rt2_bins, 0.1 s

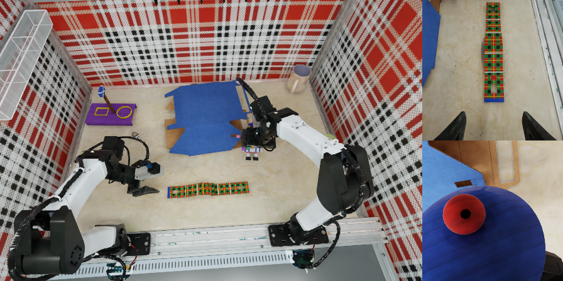R 323 -184 110, 24 15 -96, -2 -99 -16, 80. L 186 178 114, 0 -70 -71, -100 1 0, 65. Camera -111 3 874, 51 -3 -86, -6 -100 0

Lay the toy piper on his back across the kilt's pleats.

0 122 137 127 130 135 130 67 128 128 128 128 128 128 77
